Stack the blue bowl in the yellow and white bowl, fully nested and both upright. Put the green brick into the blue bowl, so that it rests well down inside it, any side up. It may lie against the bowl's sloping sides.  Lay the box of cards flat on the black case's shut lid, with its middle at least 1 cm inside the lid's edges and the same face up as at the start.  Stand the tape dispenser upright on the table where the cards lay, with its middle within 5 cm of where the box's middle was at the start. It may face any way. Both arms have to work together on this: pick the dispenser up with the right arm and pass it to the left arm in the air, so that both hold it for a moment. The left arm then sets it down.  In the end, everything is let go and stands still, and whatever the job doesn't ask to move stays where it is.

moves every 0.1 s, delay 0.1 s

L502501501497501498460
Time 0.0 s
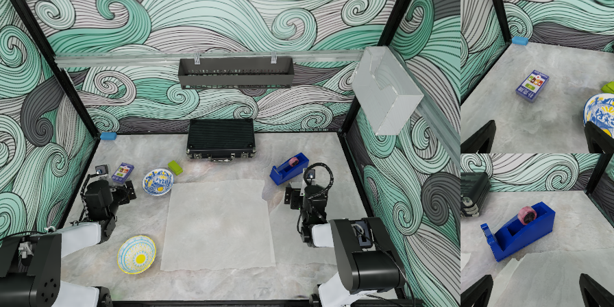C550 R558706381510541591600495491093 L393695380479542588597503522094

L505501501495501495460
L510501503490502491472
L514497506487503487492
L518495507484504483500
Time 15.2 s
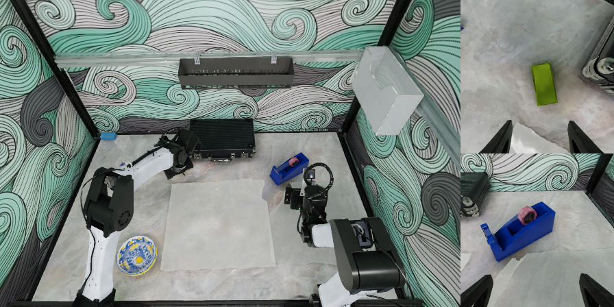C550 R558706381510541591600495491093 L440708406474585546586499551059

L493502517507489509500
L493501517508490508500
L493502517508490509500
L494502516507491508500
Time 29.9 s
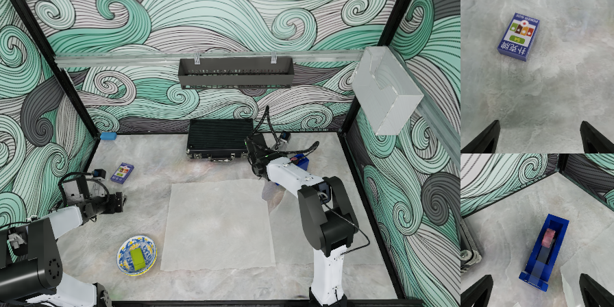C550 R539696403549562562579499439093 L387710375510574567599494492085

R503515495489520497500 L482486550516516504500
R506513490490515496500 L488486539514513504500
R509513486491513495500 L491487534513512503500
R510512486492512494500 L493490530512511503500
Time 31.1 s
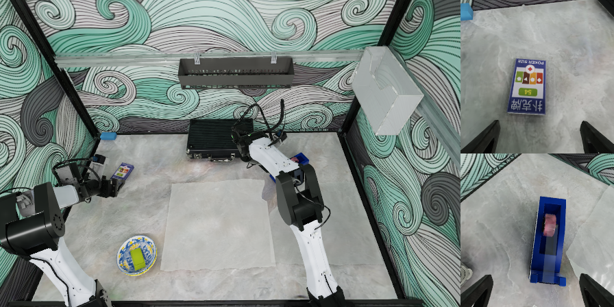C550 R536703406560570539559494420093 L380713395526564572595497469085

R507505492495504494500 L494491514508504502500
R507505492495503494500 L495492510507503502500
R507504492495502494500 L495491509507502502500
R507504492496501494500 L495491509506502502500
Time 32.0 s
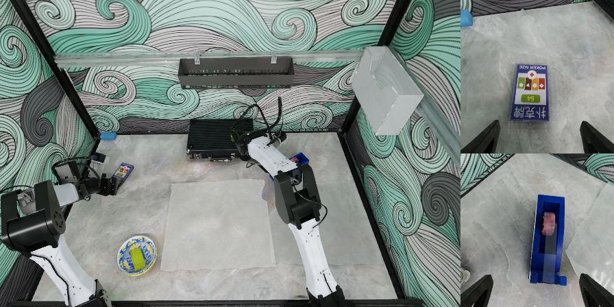C550 R536704406561570536557493418093 L380712397527563573594498467085

R506503492496501495500 L495492509506502502500
R506503493497501495500 L495491509506501502500
R506503494497501495500 L495491509506501502500
R506503494497501495500 L495491509506501502500
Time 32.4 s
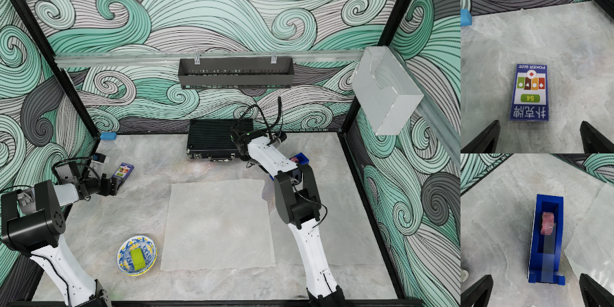C550 R536704405561571536557492418093 L380713397528563573594497467085

R506502494497501495500 L495491509506501502500
R506502494497501495500 L495491509506501502500
R506503494497501495500 L496492508506501501500
R506503495497501495500 L497494506504501501500
R506502495497501495500 L498496503
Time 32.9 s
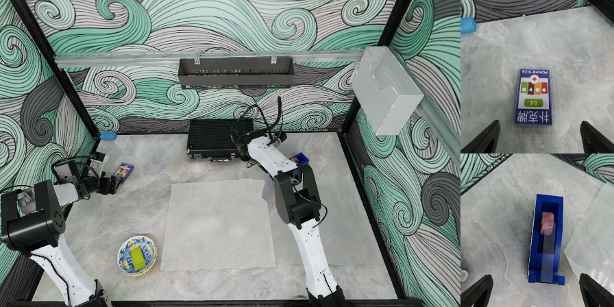C550 R536704405561571536557492418093 L379711399527561575594500466085

R506502495497501495500 L499498502
R505502495498501495500 L499498502
R505502495498501495500 L499499501
R505502495498501495500
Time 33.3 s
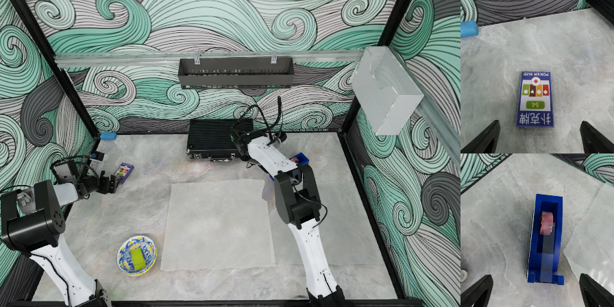C550 R536704405561571535557491418093 L379711399527560575594500466085

R505502495498501495500
R505502495498501495500
R505502495498501495500
R505503496498501496500
R503503496497500497500
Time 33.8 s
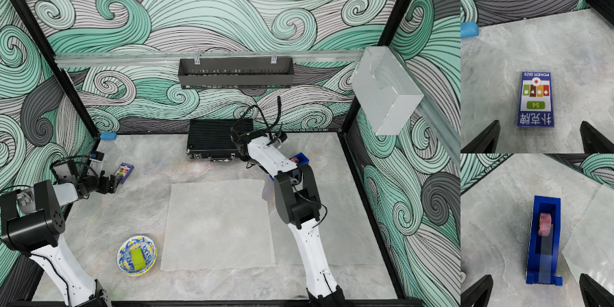C550 R537704405563569535556490418093 L378711399527560575594500466085

R502503497
R501502498
hold
hold
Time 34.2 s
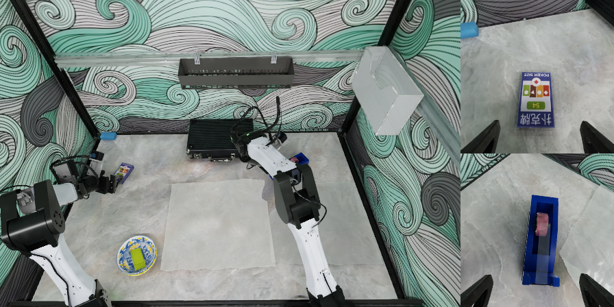C550 R538704404564569534556488418093 L378710399527560575594500466085

R505509501
R509517503
R515527505 L501508507
R517533508500500499500 L502516515
R521534512 L505526523
R522533514 L508530527
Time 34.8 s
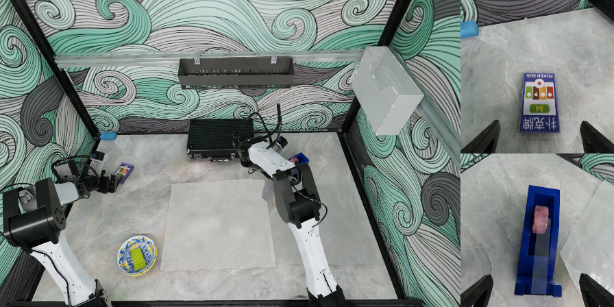C550 R540712404565569532556486418093 L378714402527560576594500466085

R516523513 L509521523
R513520512 L509516523
R512519512 L506513522
R510515509502499501460 L503508517501498501460
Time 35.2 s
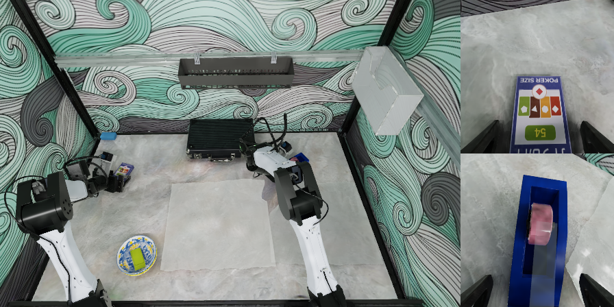C550 R545720406565569532555486418093 L380722409529560575593500464085

R508511507501500501460 L503506509500498500460
R505505505501500501460 L502506501498498500460
R503503505501500501460 L501506499498498500460
R503503505501500501460 L501506499498498500460
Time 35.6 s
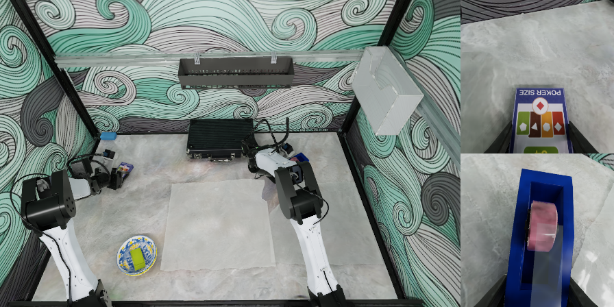C550 R547723406566568532555486418056 L381723412529558576593501464053

R503503505501500501460 L501506499498498500460
R503494505 L501496499
R503484505 L501487499
R503465505 L506468501
R503446506 L510449503498499500490
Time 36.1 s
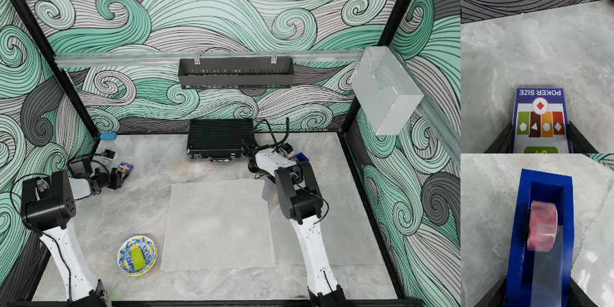C550 R547723406565569532555486418056 L381723412529559576593501464053

R503428506 L518433506499501501490
R504415506504500499490 L523421510502503501490
R505427504505500498490 L519439507502502501490
R507434501506500498490 L516455502
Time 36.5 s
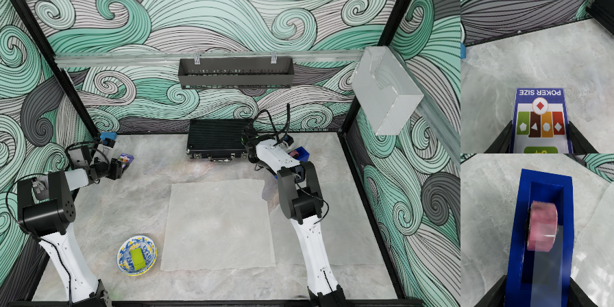C550 R545712408563572530556485419056 L385707415530559575592502462053

R509441497505500497490 L513469497498500499490
R508444499506500498490 L509477496
R507444504509500499490 L507476498
R506449506510501499490 L504475500
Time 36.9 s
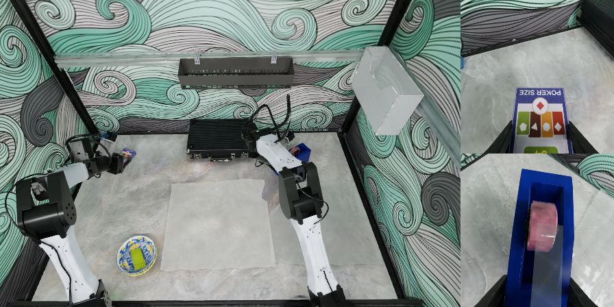C550 R546707406564572527556481420056 L388704415532561572592499460053

R507453504510501499490 L503473501503499500490
R507454505510501499490 L503472502504499500490
R507457505510501499490 L503472502504499501490
R507457505510501499490 L503473502504499501490
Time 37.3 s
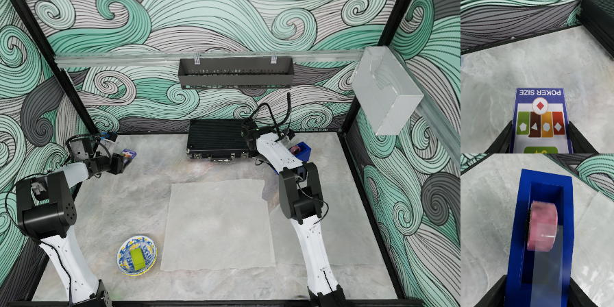C550 R546706406564572527556480420056 L388704415532562571592498460053

R506457506510501499490 L503473502504499501490
R507457506510501499490 L503473502505499501490
R506457506511501499490 L503472502505499501490
R506458506511501499490 L503473502505500501490
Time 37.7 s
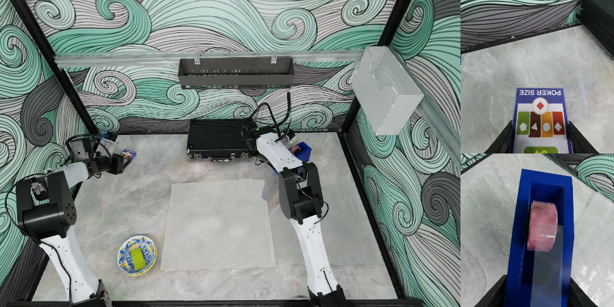C550 R546706406564572527556480420056 L388704415532562571592498461053

R506458506511501499490 L503473502505500501490
R506458506511501499490 L503472502505500501490
R506458506511501499490 L503472502505500501490
R506459506510501499490 L503473502505500501490
R506461506510501499490 L503473502505500501490
R505469505508500499490 L503473502505500501490
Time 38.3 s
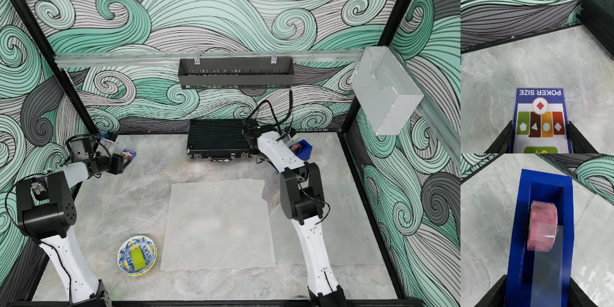C550 R546702407563572529556483419056 L388704415532563571592498461053

R505480502505500498490 L503473502505500501490
R504486501503500497490 L503473502505500501490
R504489501502500497490 L503475502504500501490
R504489501502500497490 L503483502
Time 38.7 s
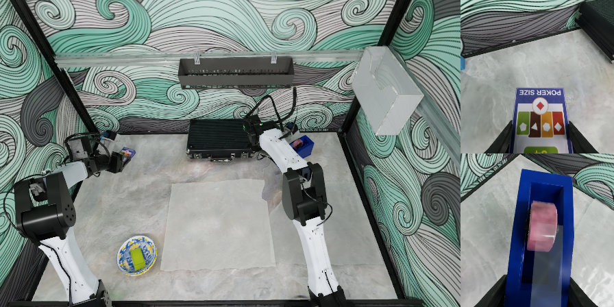C550 R546698408563571531556486418056 L388700415531561573592500460053

R504489501502500497490 L501494501
R504489501502500497490 L500503499
R504489501503500497490 L500505498
R503490501503500498490 L500504499
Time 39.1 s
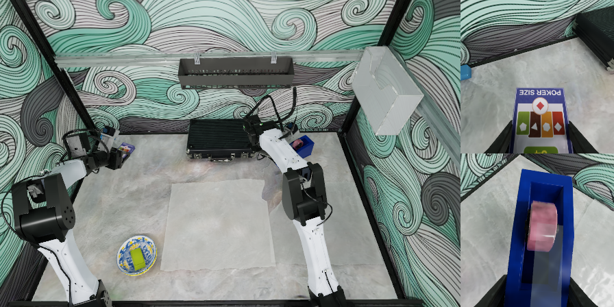C550 R547698408563571531556486418056 L389696416531559574592502460053

R502491501 L500504499
R502492501 L500504499
R502493501 L500504500
R502493501 L500503500
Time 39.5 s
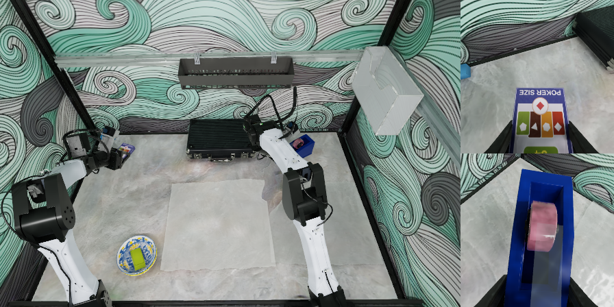C550 R547697408564570532556486418056 L389696415531559574592501460053

R501493501 L500503500
R499493500502496499490 L510503504
R496493498502491499490 L520502507
R493493497502488500490 L533502512500501500490
R490493500503486501490 L539501516500502500490
R485494505504484502490 L539500519
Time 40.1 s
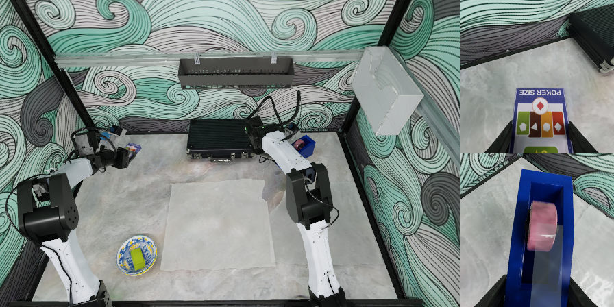C550 R548696405563570534561483423056 L397696417533560573591501458053

R486498506504487503490 L523503516
R483500506503486504490 L521510515499499500490
R481502506503484505490 L524516516
R478502504503482505490 L531518519497499500490
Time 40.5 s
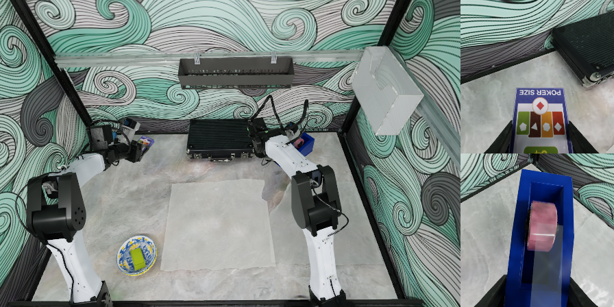C550 R548695404560568541569482430056 L408692421535558573589502455053

R478500506503484506490 L528518516
R476498508504483506490 L531518516497500500490
R474498509505482507490 L529518516497500500490
R474500506504480507490 L532519518496500500490
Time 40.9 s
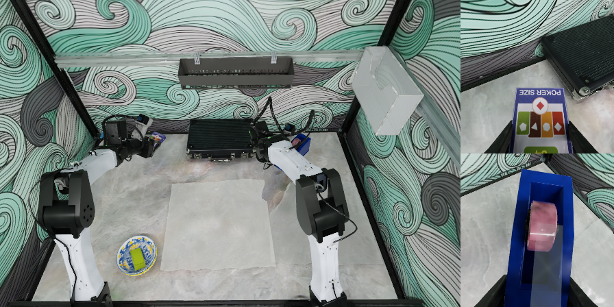C550 R547695403555569547577481439056 L420691426537557573588503453053

R475499507504482507490 L526521514496499500490
R473497509505481507490 L529523513495500500490
R472497510506481508490 L530524514495499501490
R471497508506479508490 L534523517495499501490
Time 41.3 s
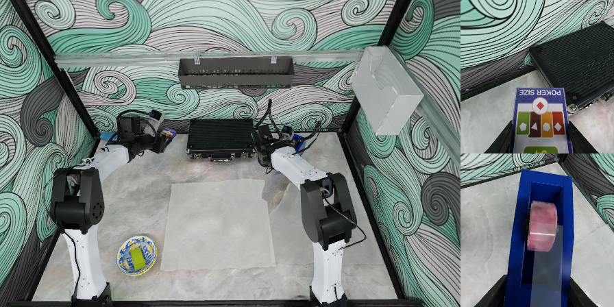C550 R545696401548570553585480451056 L431690431539557573587502451053

R472496510506482508490 L527523513495499501490
R471495511506481508490 L528524512495500501490
R470494511507480509490 L528526514495499501490
R470495509506478509490 L533526517495499501490
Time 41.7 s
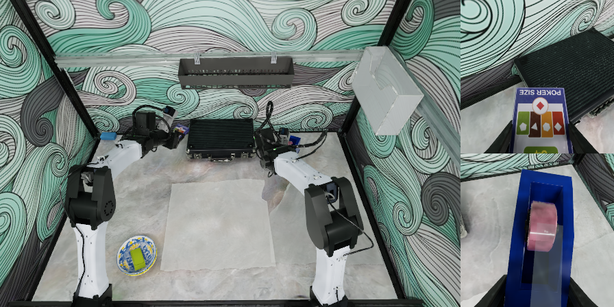C550 R543696399540571558591479463056 L442689435541556572586503449053

R472494510506481509490 L527527513495499501490
R469492511507479510490 L529534511494500502490
R467492511508477510490 L528540512494500502490
R468492509507476510490 L525543514495499502490
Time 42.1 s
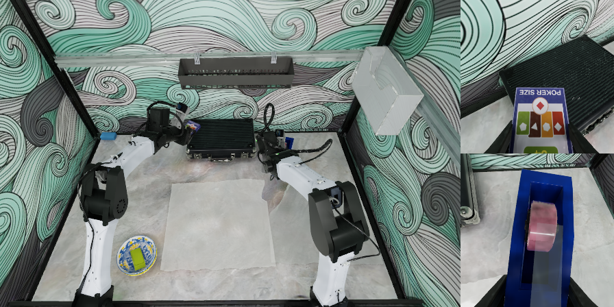C550 R540697398530573561595480477056 L453689440543556571585502447053

R466491509507473510490 L516551508494499502490
R465489510508470511490 L507555503494498502490
R463488509508467511490 L499554502495498502490
R461487508508465512490 L496552503497497501490
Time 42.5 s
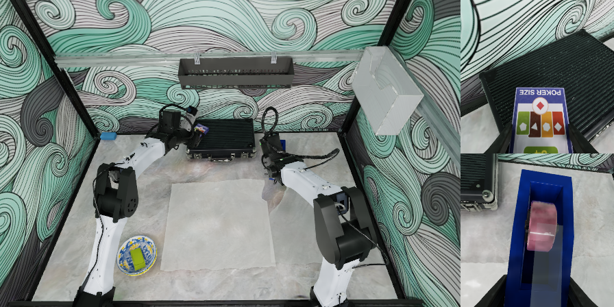C550 R537698395517576563598481497056 L460697441543558569584502446053

R458485509508464512490 L495545503498498501534
R456484508509463512490 L496540503498498501534
R455484507509462513490 L496533503498498501528
R455484505509461513490 L496533501497498502500
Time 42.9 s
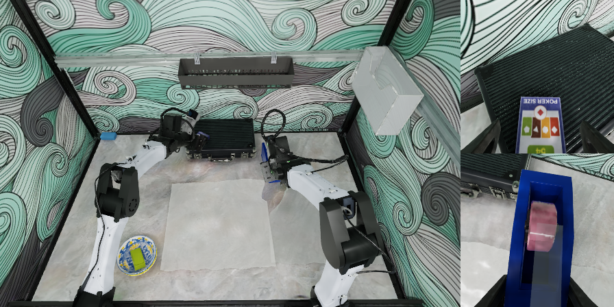C550 R533698394498578563596484523056 L460700442543557570584502446084

R455483504509461513490 L492528495495498502500
R455482502509461513490 L490520491495498502500
R454481500508461514490 L489509481495503502500
R454481499507461514490 L489490474497508502500
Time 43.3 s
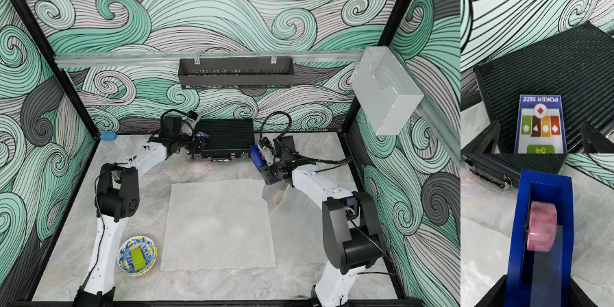C550 R528699393480579559587486548056 L460703441543558569584501446085

R458481500507468514490 L493479478499509501500
R458480502507468514490 L496474474501514500508
R458482501506467515490 L498482468500518500508
R460485502505470515490 L499501466497517502500
